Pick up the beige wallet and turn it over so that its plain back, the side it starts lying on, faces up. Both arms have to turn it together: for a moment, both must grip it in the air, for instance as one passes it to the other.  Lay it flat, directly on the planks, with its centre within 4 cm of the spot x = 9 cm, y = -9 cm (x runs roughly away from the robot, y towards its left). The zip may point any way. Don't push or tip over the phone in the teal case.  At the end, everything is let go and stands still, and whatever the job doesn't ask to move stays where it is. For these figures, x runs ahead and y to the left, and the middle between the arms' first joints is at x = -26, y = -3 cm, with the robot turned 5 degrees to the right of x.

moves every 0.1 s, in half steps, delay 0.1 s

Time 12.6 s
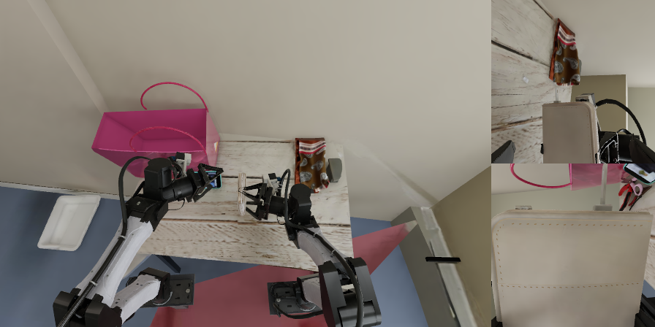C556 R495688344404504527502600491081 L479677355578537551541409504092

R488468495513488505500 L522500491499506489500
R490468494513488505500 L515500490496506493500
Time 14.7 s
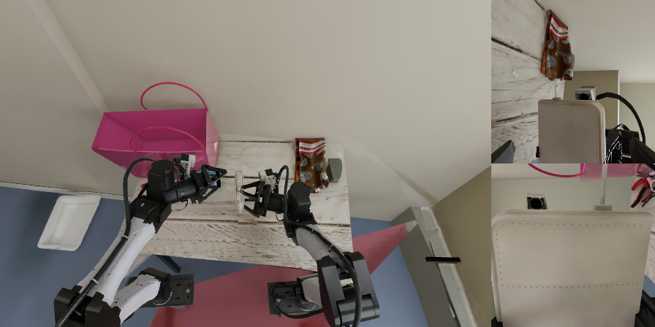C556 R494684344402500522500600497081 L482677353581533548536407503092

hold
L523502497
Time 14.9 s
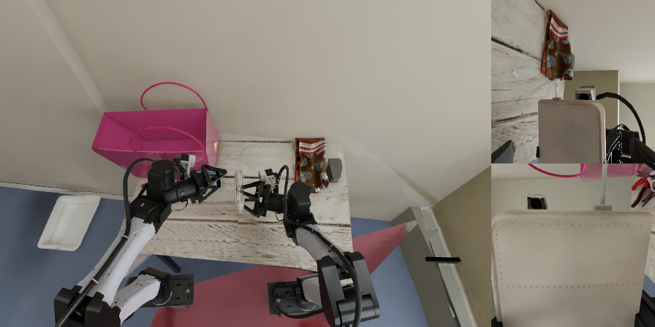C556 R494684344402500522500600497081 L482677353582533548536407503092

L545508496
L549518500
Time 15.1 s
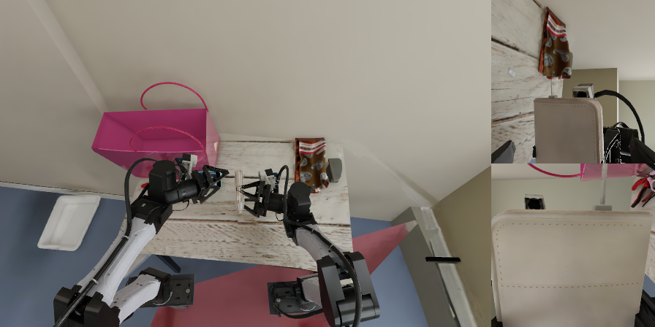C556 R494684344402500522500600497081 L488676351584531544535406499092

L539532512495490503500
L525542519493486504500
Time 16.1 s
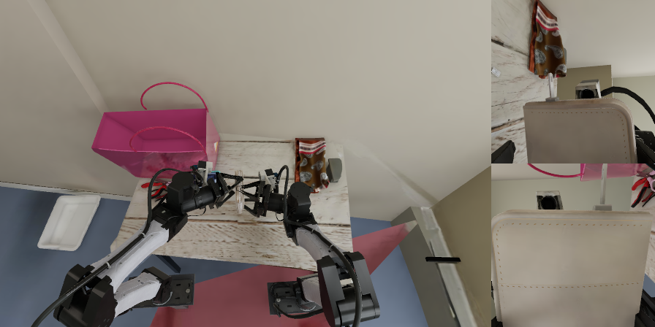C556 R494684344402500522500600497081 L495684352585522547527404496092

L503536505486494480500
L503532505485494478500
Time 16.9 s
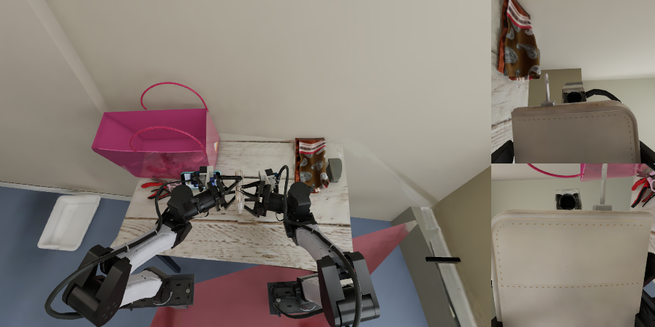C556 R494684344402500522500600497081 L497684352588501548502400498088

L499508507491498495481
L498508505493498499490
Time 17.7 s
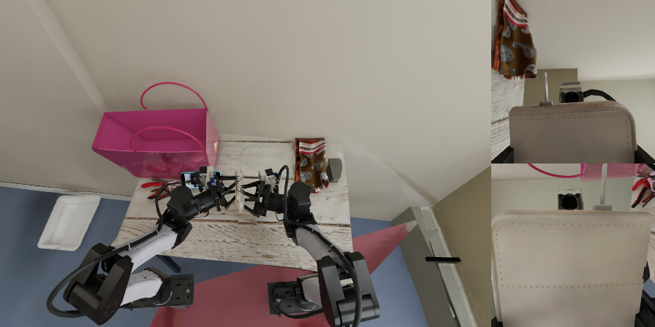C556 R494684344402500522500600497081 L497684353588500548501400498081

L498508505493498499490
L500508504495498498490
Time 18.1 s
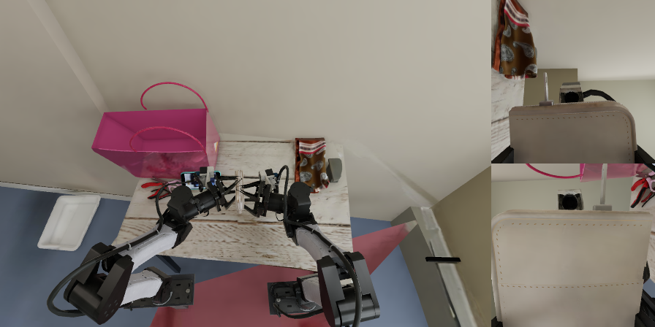C556 R494684344403501522500600496081 L497684353588500548501400499081

L499504503
L497504504
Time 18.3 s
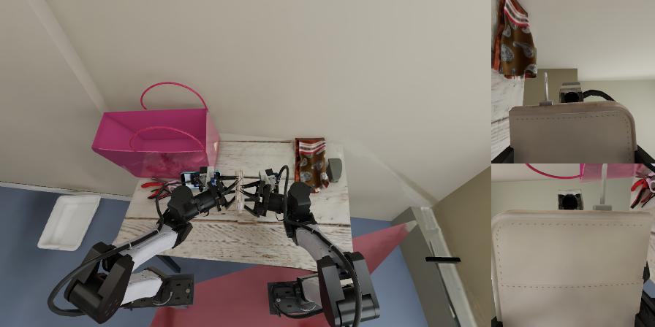C556 R494684344403501522500600496081 L497684353588500548501400499081

L497504504
L499504503
L499504503
L497504504
L497504504
L499504503
L499504503
L499504503
L499504503
L497504504
L497504504
L499504503
L499504503
L499504503
L497504504
L497504504
R502500499502498499514 L499506503
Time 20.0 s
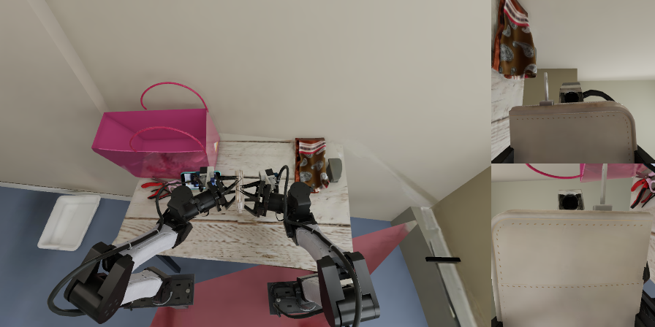C556 R494684344402500522500600497083 L497684353588500548500400500081

R504500498502498499512 L499506503
R512502501499502498508 L497504504
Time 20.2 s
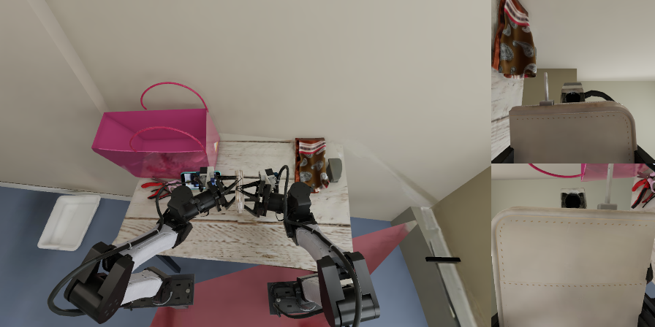C556 R494683343402500521500600500092 L497685353588501548499400503081

R520504504493506499500
R544504507491514500500 L498500501506498504490
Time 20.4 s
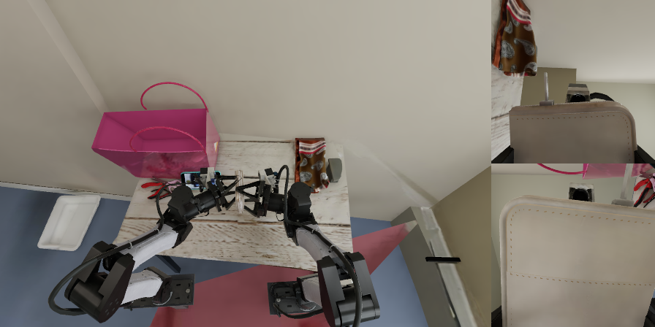C556 R494683343402500520500600502092 L497685353588501547498400505081

R565504515491522500500 L498500501507498505490
R585502523493530499500 L496506506510494511490
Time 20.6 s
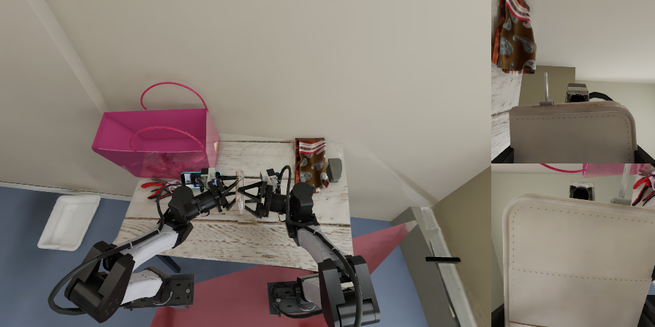C556 R498683342402500522501600501092 L498684352588501547498400505081

R593500530495536498500 L497508508512492516490
R589502532496536497500 L497506508514492520490
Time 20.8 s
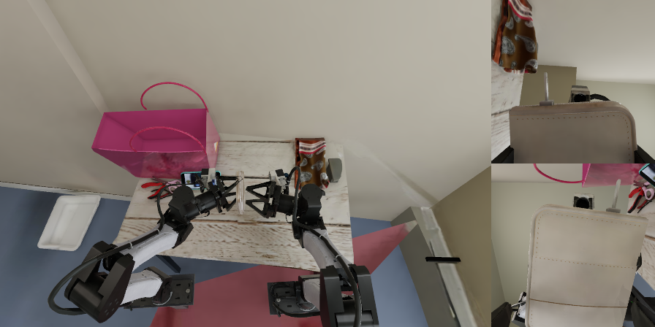C556 R506680345405500531501600505092 L497688352588506547501400509081

R581510529489532496500 L498492514524492526490
R582512531489532496500 L504482516529492532490
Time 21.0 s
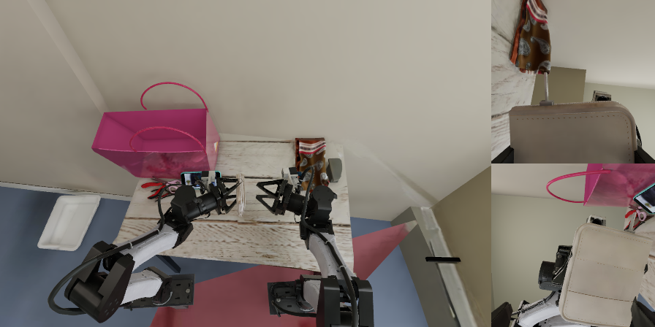C556 R513681346408501539503600505092 L497693352587514548509401514081

R572502529494528496500 L505460520537494529490
R572484533498530492500 L506446526544496530490
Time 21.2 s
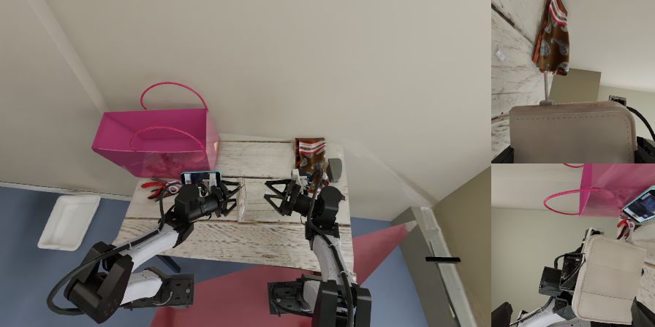C556 R519681348412502547505600504092 L497697352585523548518403514081

R574476537497534490500 L505450529544496534490
R560476531502530490500 L505452524541498529490
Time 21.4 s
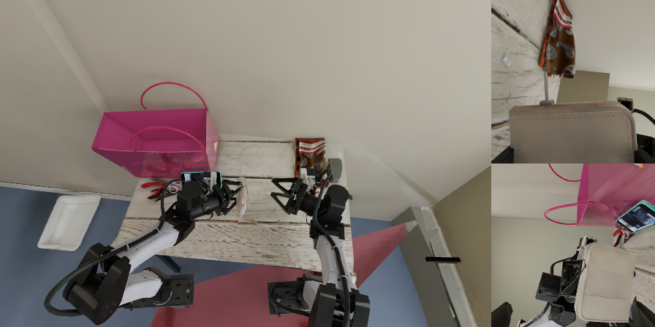C556 R525678350416505554508600504092 L498698353582531549529405511081

R559468533505532487500 L506452526543500532490
R566466539499538485500 L505460529541502538490
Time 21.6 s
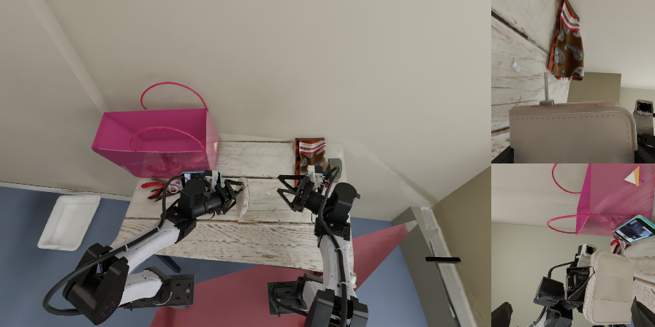C556 R527676351418506557511599505092 L498698354580534549535407509081

R556472537498534487500 L507458528539502530490
R556462537502536481500 L507462532538504532490
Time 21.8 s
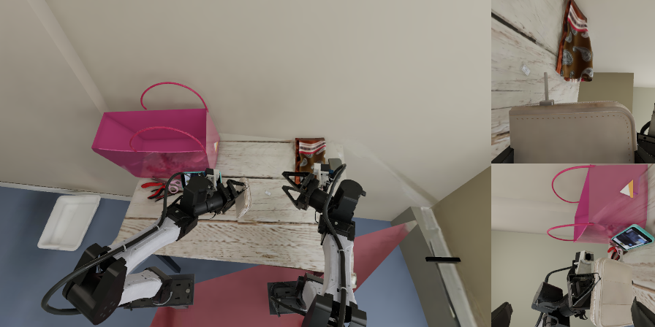C556 R532672353423508563516599507092 L498698355577539550543410504081

R558458536495540480500 L506476530533506539490
R550468533496534482500 L507472528531506531490
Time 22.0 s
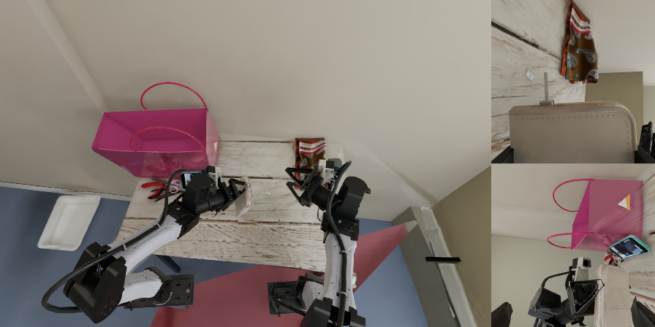C556 R534669354427512567519598504092 L498700355574546549551414503081

R545466529499532480500 L509470531534510532490
R542474526492530484500 L509476531533512539490
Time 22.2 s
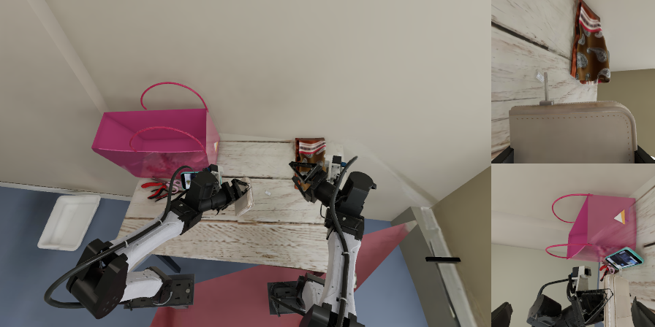C556 R536665355431513571526596507092 L499701356571550549558418500081

R539476525491530487500 L511482535532516547490
R538478523494526487500 L510482538533520548490
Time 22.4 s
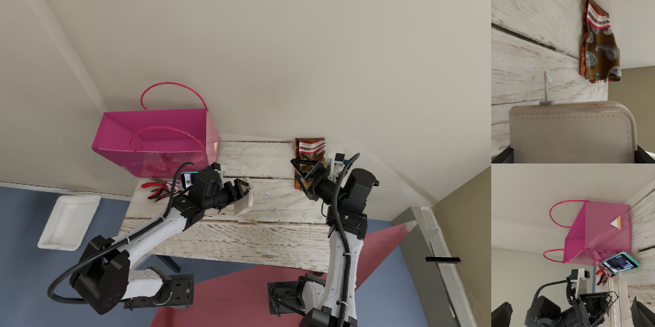C556 R538661356435516575531595506092 L499704357566558547567426498081

R532498520490522494500 L509482540535522548490
R526508516488518499500 L511484539535524548490
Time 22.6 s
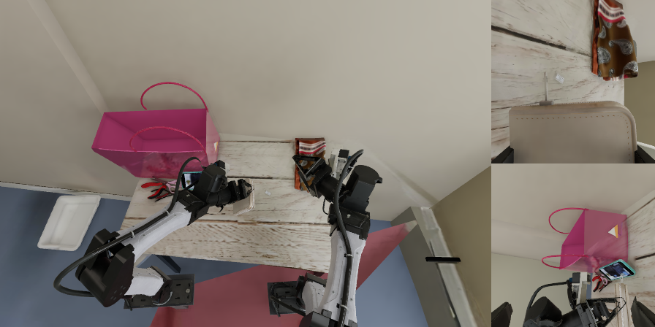C556 R539658357438517577535594507092 L499706359559567545577437492081

R523516515486516503500 L511490539532526547490
R520516513485514505500 L509492540530528548490
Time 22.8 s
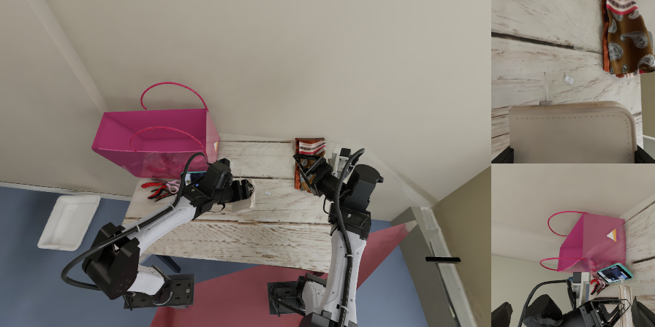C556 R539658357439518577535593507092 L500708360555571543582445487081

R518516513485512505500 L508494543528530547490
R517514512485512505500 L510496542528534547490
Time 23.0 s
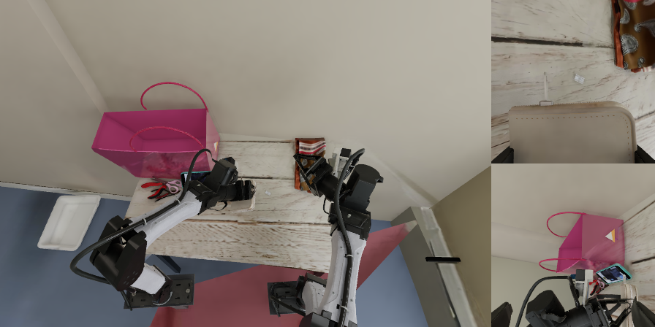C556 R539659357440518578536593506092 L500711361548577541587455482081

R517514512485512505500 L511502546527536545490
R517514512485512505500 L511508546525536546490
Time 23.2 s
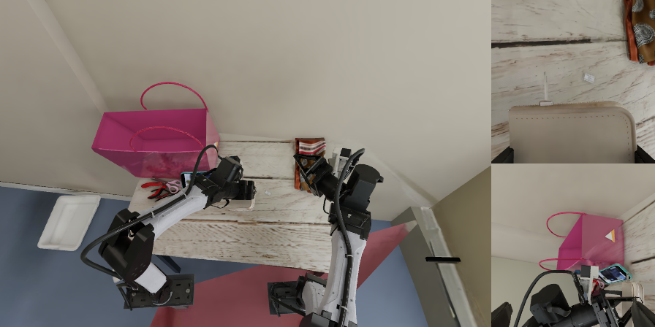C556 R539658357440518578536593506092 L500715364541583538591468473081

R517516512487510506500 L508518547522538545490
R517516512487510506500 L509526549520540546490
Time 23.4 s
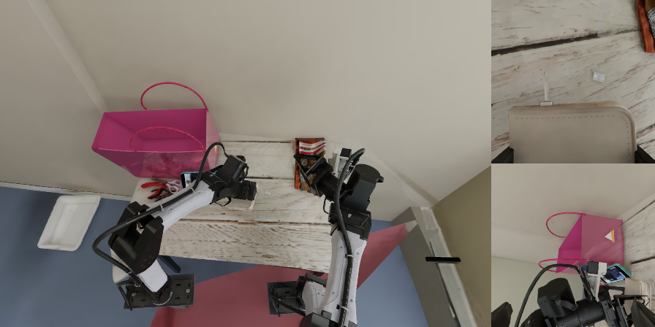C556 R539658357440518578536593506092 L501718365536586536591476468081

R517516512486510507500 L507536550518538540490
R517516512486510507500 L507546550518536536490
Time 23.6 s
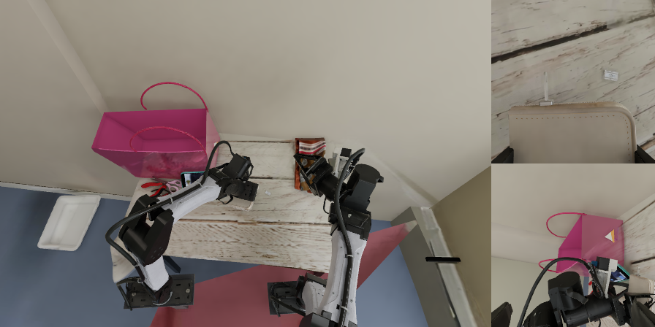C556 R539658357440518578536593506092 L501723368529589534591485460081

R517516512486510507500 L506526539517528525490
R517516512486510507500 L507520537517522516490
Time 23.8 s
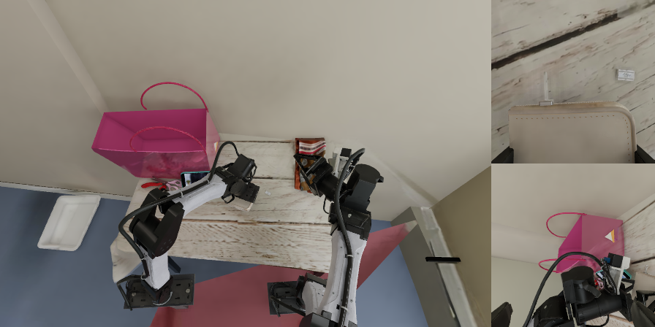C556 R539658357440518578536593506092 L500730369524592531589492455081

R517516512486510507500 L511516539519518511490
R517516512486510507500 L510520538517516507490
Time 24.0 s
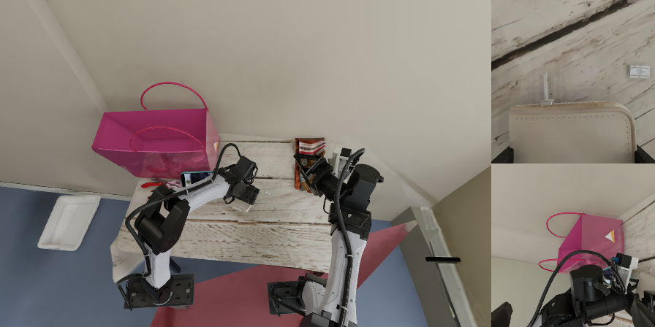C556 R540659357440519578535593505092 L501733371523592533587495452081

R514514511487510506500 L503528530512512507490
R511510508491508504500 L503524523511510508490
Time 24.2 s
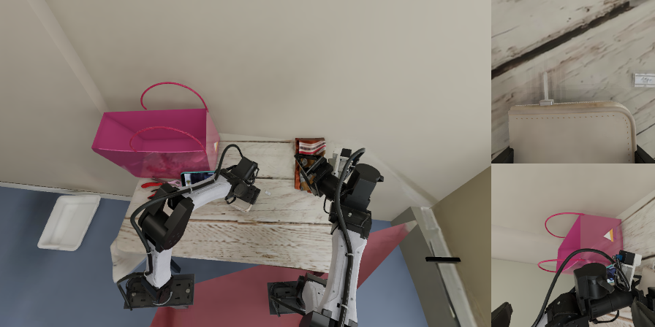C556 R540660358441520578535594502092 L502735372524591533587495451081

R507504505495506503500 L499524516508510507490
R504504504495504503500 L495522512508510507490
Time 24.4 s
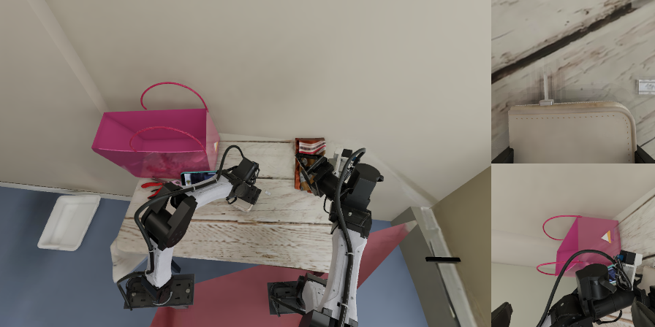C556 R541660358442520579535594501092 L502738373524591534587496450081

R504502503495504503500 L495520509508508507490
R504502503 L495518507506508508490
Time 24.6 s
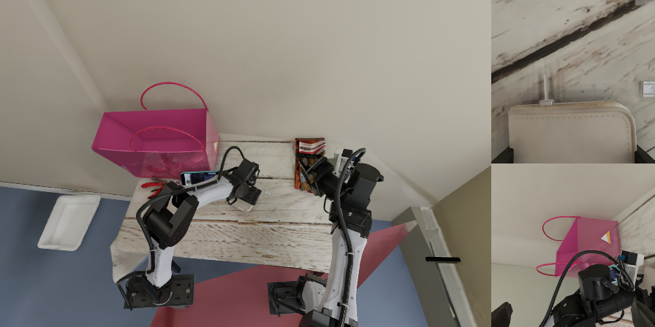C556 R541660358443521579535594500092 L503738373524591535586496450081

R504502503 L495518507506508508490
R503504501 L493514508506508508514
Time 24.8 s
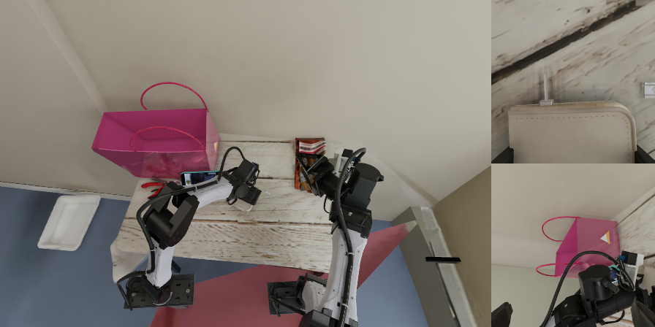C556 R541660358443521579535594500092 L503738374524590535587496450081

R501504502 L492510506504508509511
R501504502 L493500504504508509508
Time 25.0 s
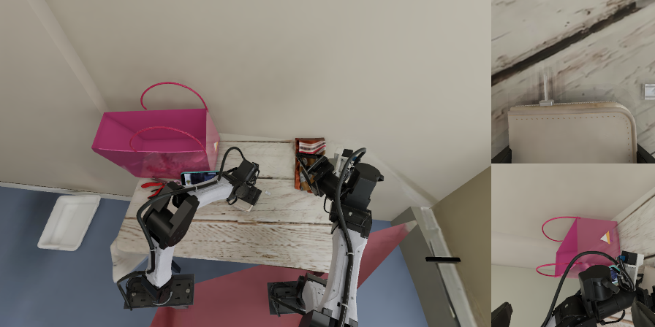C556 R541660358443521579535594500092 L503739374524590535586496450091

R501504502 L492488502504508509500
R501504502 L488468499504508507500
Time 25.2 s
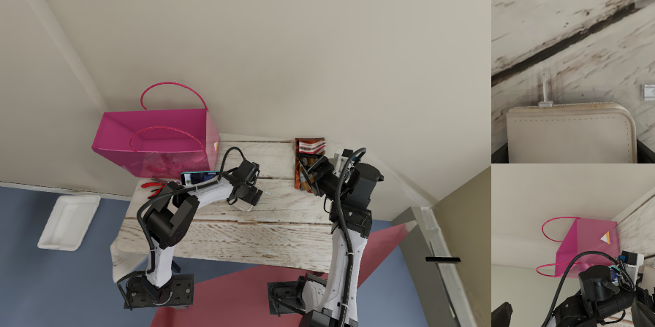C556 R541660358443521579535594500092 L503739373524591535586497449091

L488448499504508507500
L488420495507506505500
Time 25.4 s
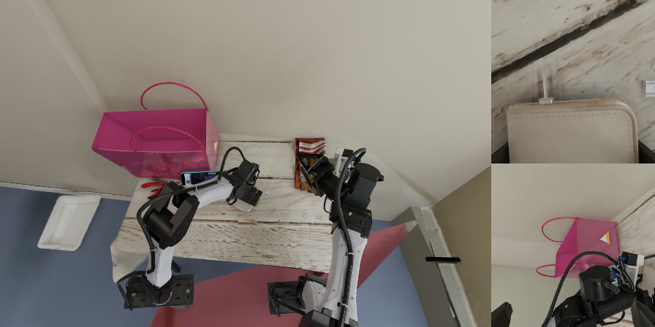C556 R541660358443521580534594499092 L500739371520593531586498449091

L492392497513506500500
L499386507518506496500
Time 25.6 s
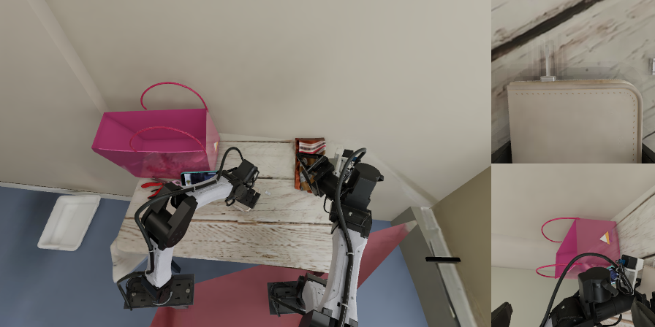C556 R542660358443522580534594499092 L498736368518594528586498449091

L499376507521506492500
L493384499518506496500
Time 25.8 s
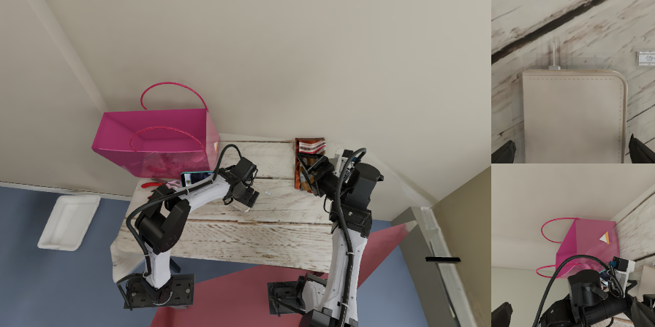C556 R542661359444522580534594498092 L498730368520593530586498449091

L490392494516506496500
L496400500518506496500
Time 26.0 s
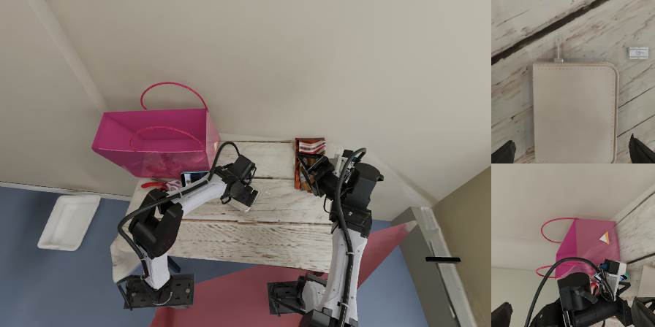C556 R542661359444522580533594498092 L496723365520593530586498449091

L498412501518506496500
L497424499516506496500
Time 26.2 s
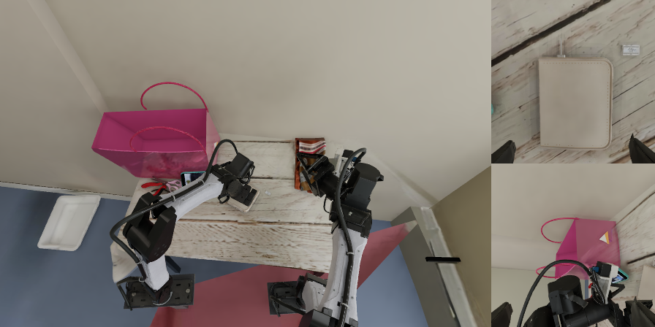C556 R542661359444522580533594498092 L495721364520593530586498449091

L497430499516506496500
L497436499516506496500
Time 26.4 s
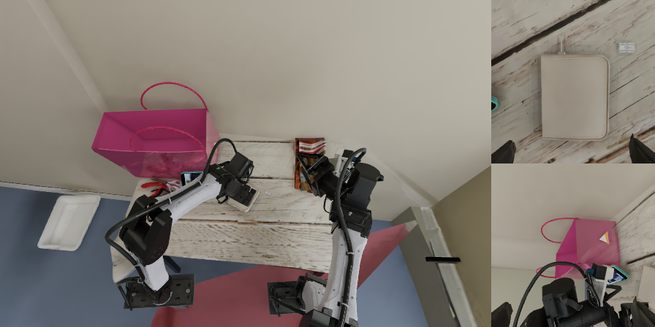C556 R542661359444522580533594498092 L495718363521593531586498449091

L497440499514506497500
L495446498513506500500
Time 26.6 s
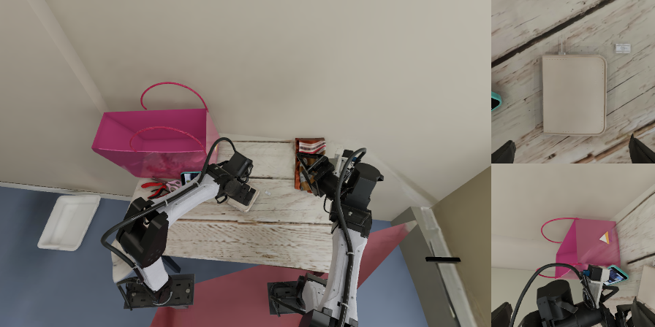C556 R542660359444522580534594498092 L495716363521592532586497449091

L495450498513506500500
L496448500513506500500
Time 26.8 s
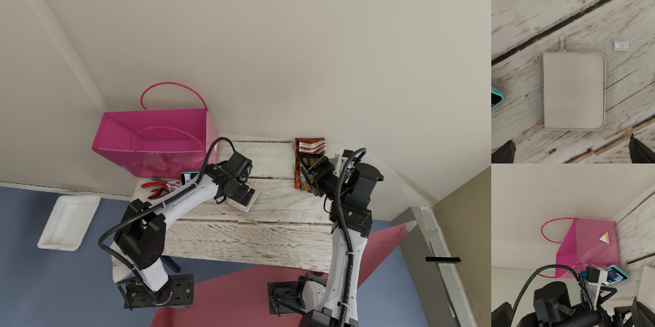C556 R542660359444522580534594498092 L494715362521593531586498449091

L496450500513506500500
L497456504513506500500
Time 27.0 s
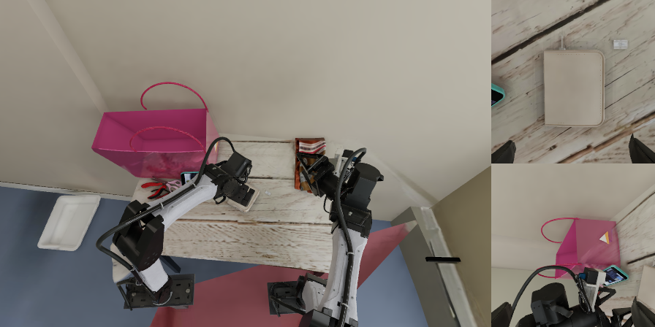C556 R542660359444522580534594498092 L493714361521593531586498449091

L501458506514506497500
L502460508513506498500
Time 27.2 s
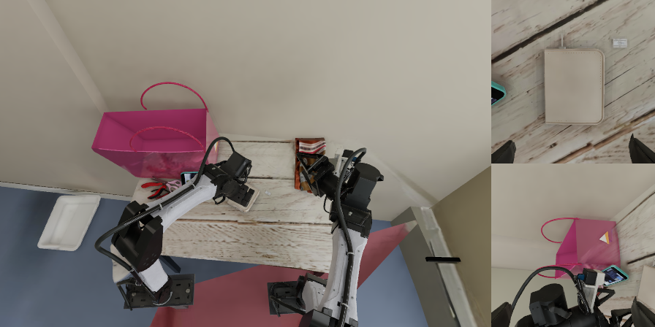C556 R542660359444522580534594498092 L493714361521593531586498449091

L501462506513506500500
L502462508513506500500
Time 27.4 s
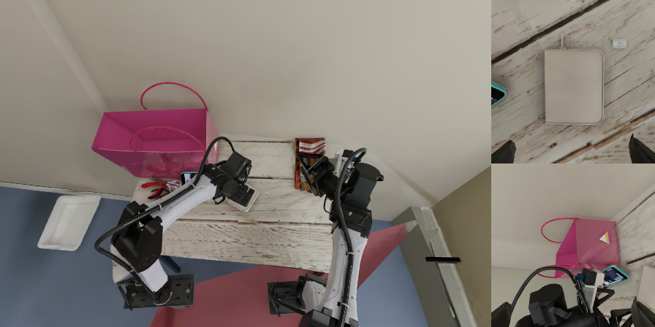C556 R542660359444522580534594498092 L494714361521593532586498449091

L502462508513506500500
L500462509513504498500
L500462509513504498500
L500462509513504498500
L500462509513506500500
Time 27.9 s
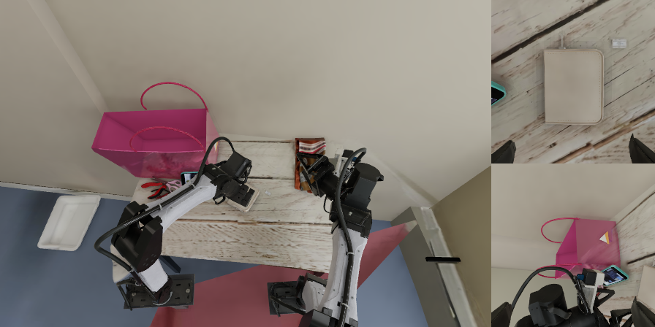C556 R542660359444522580534594498092 L494714361521593532586498449091

L500462509513506500500
L499466507511506499500
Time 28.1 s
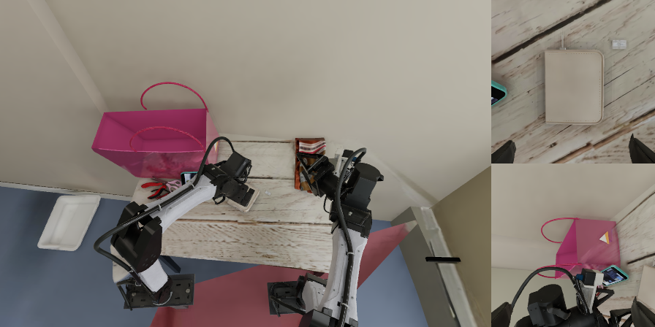C556 R542660359444522580534594498092 L493712361521592533586498449091

L501470506511506499500
L501472506511506499500
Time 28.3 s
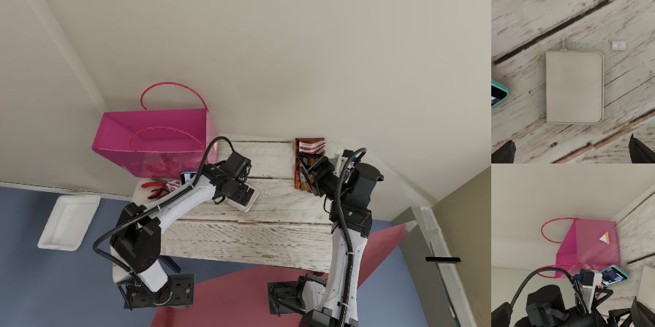C556 R542660359444522580534594498092 L493712361521592533586498449091

L501472506509506500500
L501474506509506500500
